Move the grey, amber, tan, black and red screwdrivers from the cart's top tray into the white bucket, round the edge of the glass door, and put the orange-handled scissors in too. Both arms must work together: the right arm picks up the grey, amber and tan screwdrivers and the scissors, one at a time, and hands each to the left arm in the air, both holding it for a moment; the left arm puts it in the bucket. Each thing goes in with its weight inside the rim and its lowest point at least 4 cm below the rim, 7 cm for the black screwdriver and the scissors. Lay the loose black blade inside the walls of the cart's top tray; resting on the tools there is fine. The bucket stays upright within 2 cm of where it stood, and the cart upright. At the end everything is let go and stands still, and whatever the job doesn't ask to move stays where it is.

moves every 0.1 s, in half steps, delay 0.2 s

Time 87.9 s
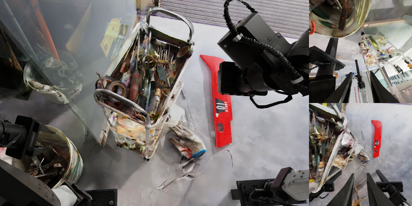C565 R554619315492591541599510498027 L436654289541590516523473594039

R519496486502492512500 L601402475534520526500
R500496498504492509500 L589392477542524524491
R491494504504494507500 L580382481548528525491
R487492507504494507500 L570380483550532522494
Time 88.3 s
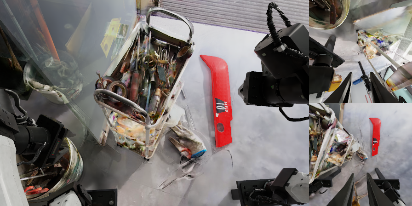C565 R561619311489591541599513498027 L455639284533591525544462581036

R487490507504494507500 L562380483550536522500
R487490507504494507500 L548378496549536520500
R488490509506496507500 L540374508551534518500
R489490508506496507500 L539374541553532518500
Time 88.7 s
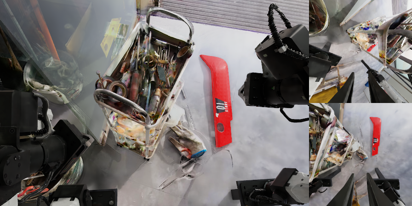C565 R561619311488591541599514499027 L469622278535586536569450553030

R493492506503498505500 L546378566551532520500
R496494503 L550394602548524525500
R500496500 L555406627547518527500
R500496498 L553428646545512527500
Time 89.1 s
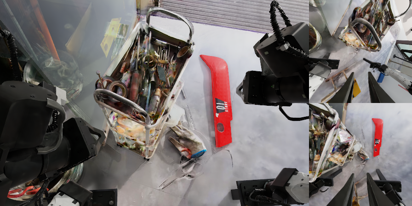C565 R559619312485590542599516501027 L478605282538583542583450524030

L557440654545512527500
L558460658543514528500
L559468657543516528500
L553492654539518529500
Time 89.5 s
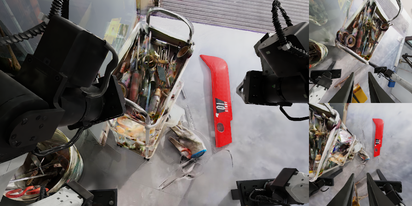C565 R559618312484589542599517501027 L487603301526587542593465514030

L546512652533518530500
L528538635527516531500
L513552622525514532500
L496552599522508528500
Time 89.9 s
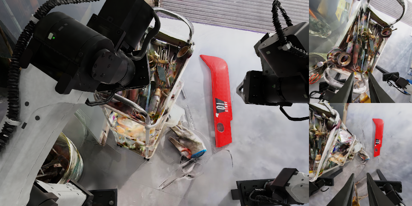C565 R559618312484589542599517501027 L494612318515590540598483503030

L487552584520506526500
L492532571522504518500
L495516562523502512500
L501496555524500505500
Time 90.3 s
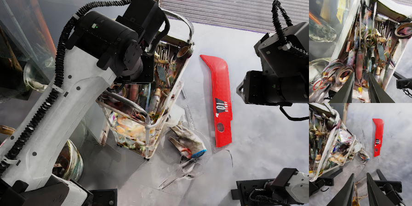C565 R559618312484589542599517501027 L491625325504593536600497497030

L505484552525500503500
L506482548525498501500
L506482546523498501500
L505482544522496499500
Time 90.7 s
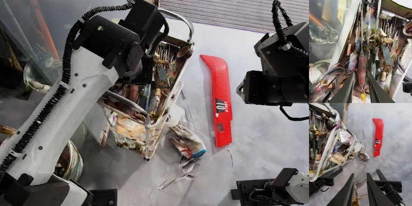C565 R559618312484589542599517501027 L491627326503593538600499495030

L505482542520496500500
L506484538520496498500
L507486531516498499500
L507490523512498498500
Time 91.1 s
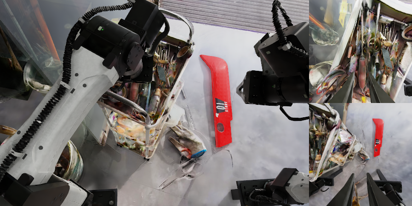C565 R559618312484589542599517501027 L491626329501591542600500496030

L505494513506500499500
L503498505
hold
hold
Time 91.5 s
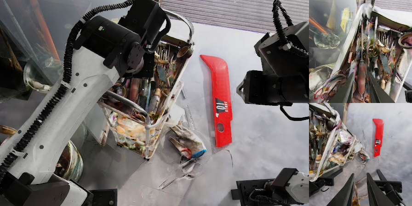C565 R559618312484589542599517501027 L491625332501589546600500496030

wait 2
L501506496
L501512496496500501500
L501528494491500504500
L502540491487500507500
L502550489483500508500
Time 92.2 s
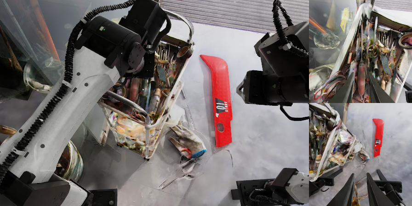C565 R559618312484589542599517501027 L491625332501589546600500496030

L502552489483500508500
L502544489485500507500
L502538489487500507500
L502532489489500504500
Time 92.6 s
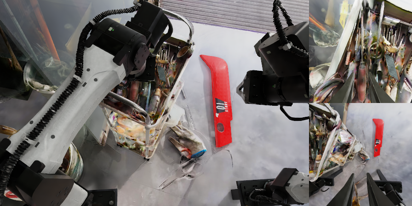C565 R559618312484589542599517501027 L491632332497592540600504496030

L502530489489500504500
L500522490493500504500
L502516489494500501500
L502512489
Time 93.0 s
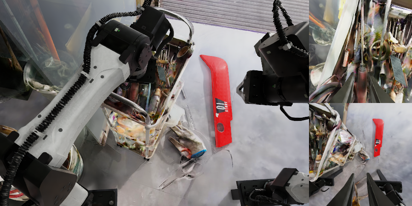C565 R559618312484589542599517501027 L491636332496593537600506496030

L502508491
L502506491
L502506491
L502504491496500501480
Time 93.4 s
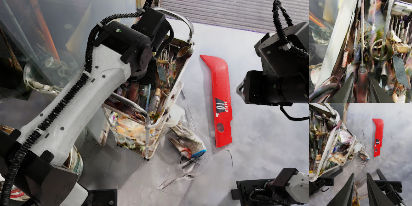C565 R559618312484589542599517501027 L491637332495593536600507496030

L503502493498500500480
L501502494498500500489
L499500496498500500490
L499500496498500500490
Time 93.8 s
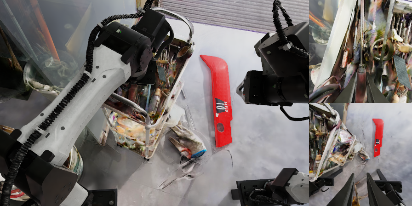C565 R559618312484589542599517501027 L491637332495593535600507496020

L499500496498500500490
L499500496
L499500496
L499500496
L499500496
L500494492
L501486487
L504470481502500500490
L506454472504500499490
L507434476508500498490
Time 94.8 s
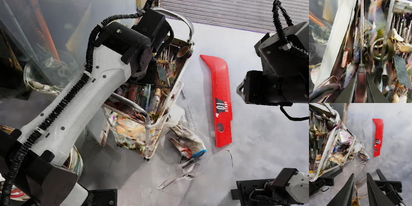C565 R559618312484589542599517501027 L491637331495594535600507496020

L507414484514498497490
L501404494520498496490
L493408497518498498490
L489428498515498501490
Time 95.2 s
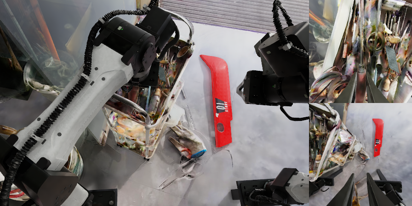C565 R559618312484589542599517501027 L493628327496593536600506495020

L490442500513498501490
L492464502509498504490
L495478505507498505490
L497484507509498502490
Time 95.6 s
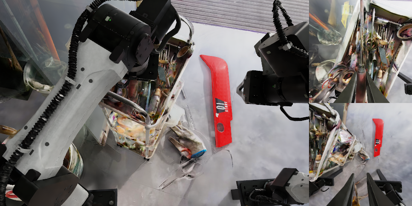C565 R559618312484589542599517501027 L492620326497592540600506495020

L500484508508498500490
L500484510510498500490
L500484508510498500490
L502484508508500500490
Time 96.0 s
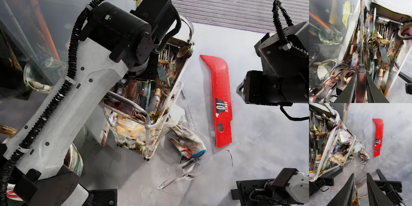C565 R559618312484589542599517501027 L492620326495592539600507495020

L502484508508500498490
L502486508507500496490
L501492506
L503496504
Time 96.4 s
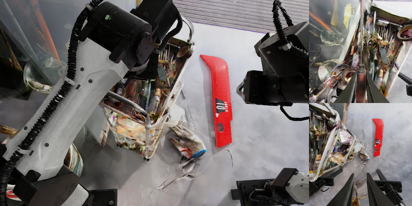C565 R559618312484589542599517501027 L491619327494591541600508496020

L503496504
L503496504
hold
hold
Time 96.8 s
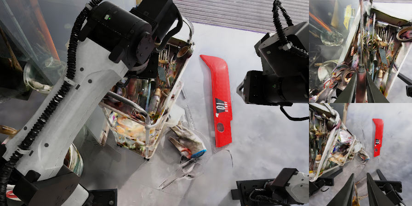C565 R559618312484589542599517501027 L492619327495591542600507496020

hold
hold
L497500496
L497500496
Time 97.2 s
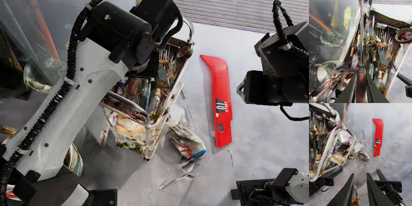C565 R559618312484589542599517501027 L492618328496590543600507496020

L497500496
L499496496499498496490
L504492497501496494490
L512476499504490481490
L518462500506484468490
L527436494510478451490
L536414486513474436490
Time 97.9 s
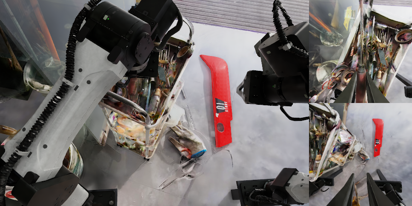C565 R559618312484589542599517501027 L492618327497590543600504499020

L530398459509472425490
L524392438506472419490
L505404409497474419490
L493416389492476422490
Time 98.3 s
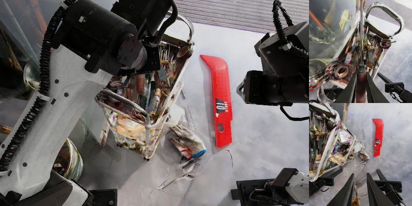C565 R559618312484589542599517501027 L495605323516585550596475511020

L482438375485480430490
L477458372479482437490
L471478373474484442490
L467492372470484445490
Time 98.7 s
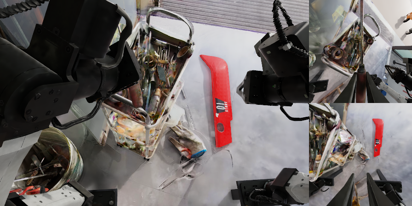C565 R559618312484589542599517501027 L490591304538573556580443520020

L463506371468482443490
L464514369467482441490
L470534376463474440490
L479552382461472441490
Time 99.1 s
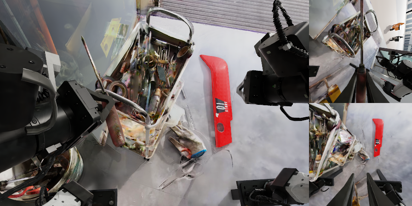C565 R559618312484589542599517501027 L480589283550565557558426533020

L491580420454464448490
L500598459450456455490
L503612505446454466490
L504614528447458472490
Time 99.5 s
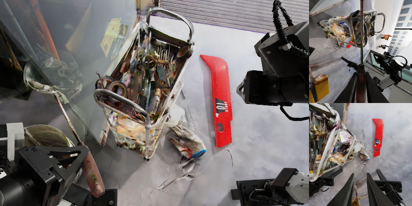C565 R559618312484589542599517501027 L473601268550561561528422555020

L488604550451460480490
L472594569457458482490
L451582578462464485490
L449584570462484483490
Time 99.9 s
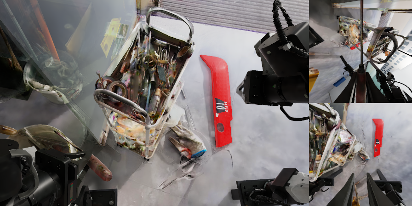C565 R559618312484589542599517501027 L467621274534574558499439579020

L441580559463496481490
L431576553470496482490
L415568551477494480490
L407568546483496479490
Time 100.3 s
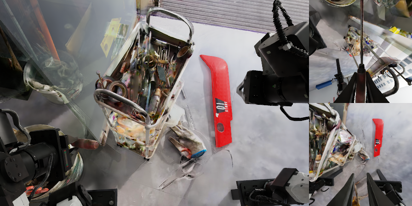C565 R559618312484589542599517501028 L455635283528585544480460590020

L401566543487496478490
L401568543491496475490
L403570543495496475490
L405572542497496474490
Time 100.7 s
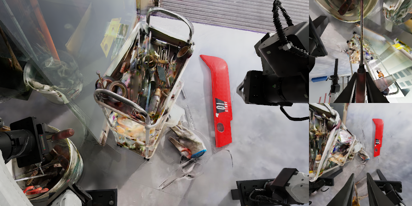C565 R559618312484589542599517501028 L436647290532588535470474592020

L416582540499496478490
L424590538504496481490
L447602531507498486490
L470616523507498486490
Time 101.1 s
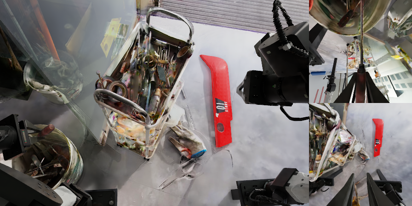C565 R559618312484589542599517501028 L421662295539587531464483592020

L497628513507500486490
L506632509507500486490
L506622509508498488490
L504614511508498490490
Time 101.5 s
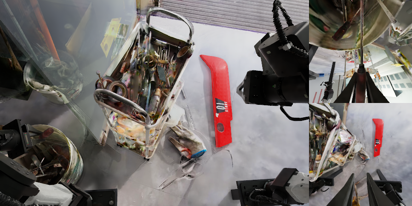C565 R559618312484589542599517501028 L417681296540586531463484592020

L506592511508498490490
L510578508508498490490
L513564505508498488490
L519560502505498485490
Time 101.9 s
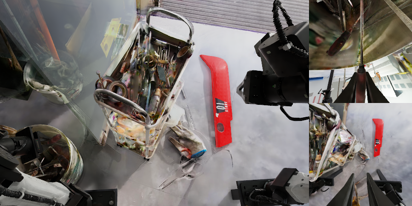C565 R559618312484589542599517501028 L416697297538587532464482591020

L522552499505498483490
L526544497502498481490
L530528496502498481490
L531518493502498481490
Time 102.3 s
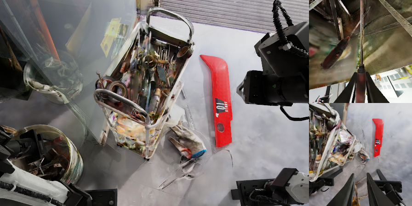C565 R559618312484589542599517501028 L414705298536587533464480591020

L533510493502498479490
L537510490499498478490
L539508490499498476521
L539508490499498476521
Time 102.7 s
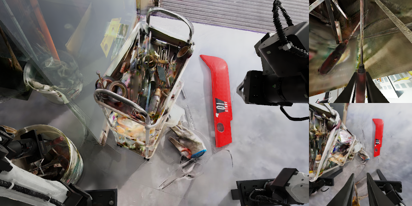C565 R559618312484589542599517501028 L413706299534587534465478591020

L535506491499498478515
L529500490499500484500
L521498492499500488500
L515498493498500492500
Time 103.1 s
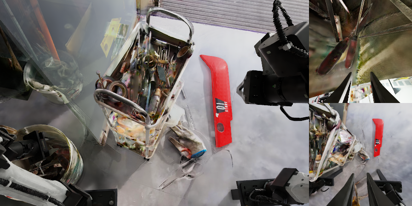C565 R559618312484589542599517501028 L416707298540585535462481590040

L509500494
L505500497
L502490498
L500480500
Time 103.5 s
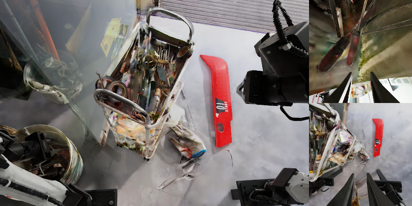C565 R559618312484589542599517501028 L418707298543583535461482591040

L498452500
L493424504
L487382507504500507500
L480354510504500509500
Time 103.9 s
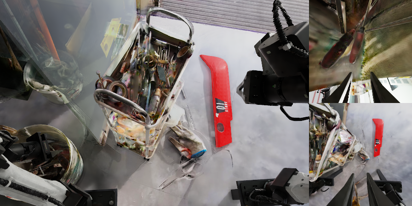C565 R559618312484589542599517501028 L421704296546582533461486591040

L482340504504500507500
L490338492
L503358475
L509376465
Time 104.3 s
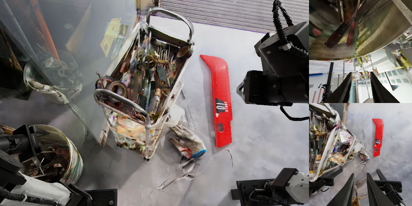C565 R559618312484589542599517501028 L417683298543583535461481590040

L510408469
L507430476
L501452487499504506500
L496466493502504508500
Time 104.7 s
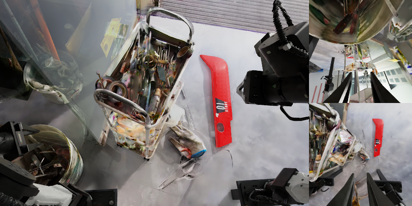C565 R559618312484589542599517501028 L418669293546582535460484590040

L491472498502502512500
L486476501503502514500
L484476503503502516500
L484478503503502516500
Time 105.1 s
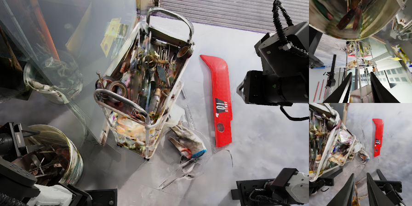C565 R559618312484589542599517501028 L420668292548581533460486591040

L486482503503502514500
L490490500500502508500
L495500497
L497504496
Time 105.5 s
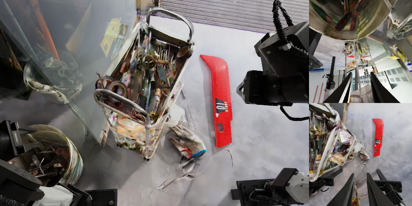C565 R559618312484589542599517501028 L418664293544583536461481590040

L500504498
hold
hold
hold
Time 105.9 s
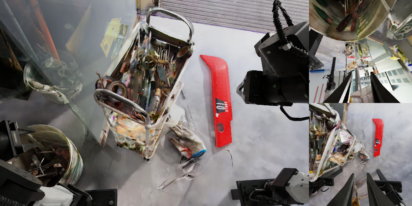C565 R559618312484589542599517501028 L418664293543583535462482591040

hold
hold
hold
hold
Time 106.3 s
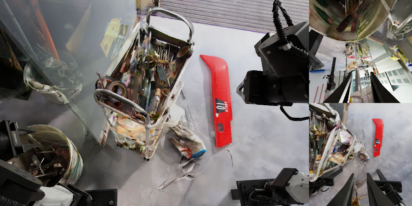C565 R559618312484589542599517501028 L418664292543583534462482591040

hold
hold
hold
hold
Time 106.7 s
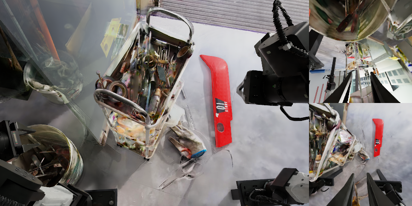C565 R559618312484589542599517501028 L418664292543583534462482591040

hold
hold
hold
hold
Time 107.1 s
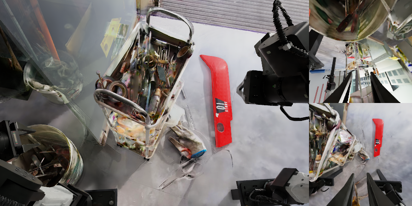C565 R559618312484589542599517501028 L418664292543583534462482591040

done
